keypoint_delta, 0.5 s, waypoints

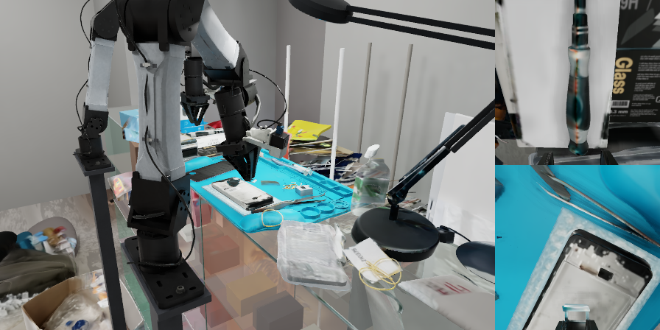R 2 309 781, 24 97 -5, -48 8 -88, 14. L -172 284 1194, -2 100 0, 54 1 -84, 33. Camera 371, 0 34 94, 100 0 0

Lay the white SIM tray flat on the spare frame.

R494511498494501492498499500 L501500501496500502501500495
